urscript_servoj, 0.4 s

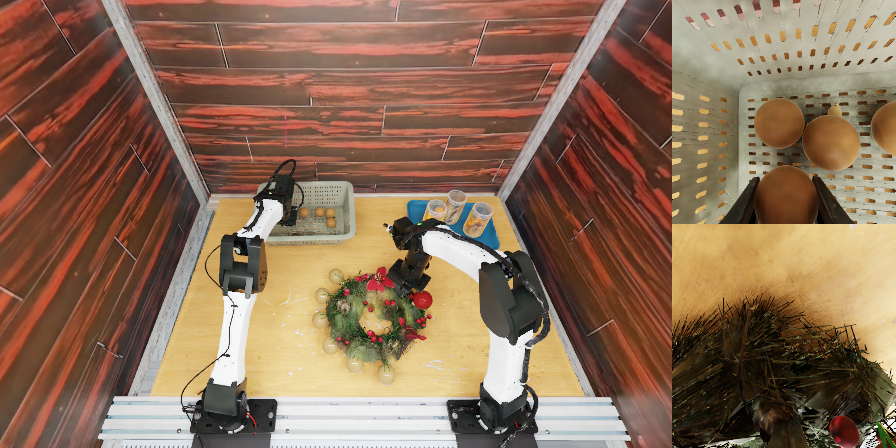R joints 25 113 85 -67 -13 63, 296 -123 67, -18 16 -97, -61 -79 -2, 0. L joints -9 148 130 -44 -14 -2, 608 259 39, 49 17 -85, 0 -98 -20, 38. Camera -126 55 892, 64 1 -77, 0 -100 -1
servoj([0.4432, 1.9674, 1.4806, -1.1677, -0.2282, 1.0955]) # right
rq_move(255) # right
servoj([-0.1510, 2.5802, 2.2723, -0.7646, -0.2406, -0.0289]) # left
rq_move(150) # left

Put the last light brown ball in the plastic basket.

servoj([0.4436, 2.0148, 1.4294, -1.0948, -0.1950, 1.0911]) # right
rq_move(253) # right
servoj([-0.1459, 2.5857, 2.2785, -0.7497, -0.2531, -0.0257]) # left
rq_move(166) # left
